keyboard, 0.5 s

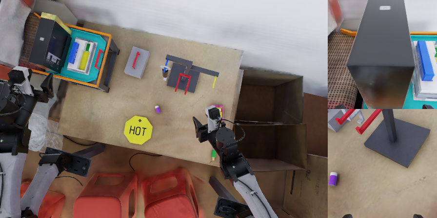R 144 870 21, -38 61 69, 92 21 32, 54. L -430 751 166, 15 39 91, 98 4 -18, 69. Camera 1010, 0 100 6, 100 0 0

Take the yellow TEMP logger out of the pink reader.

R> d56 f14 w6 k18 e9 l9 x1
